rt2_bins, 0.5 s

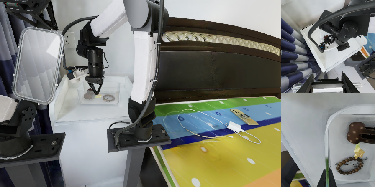R 236 -24 154, 1 -2 -100, 99 -16 1, 3. L 149 107 412, 57 -35 -74, -50 -87 3, 45. Camera -320 -37 440, 84 -30 -45, -27 -95 14

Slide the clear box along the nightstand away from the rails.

0 119 147 129 128 128 54 255 128 129 128 129 128 128 180
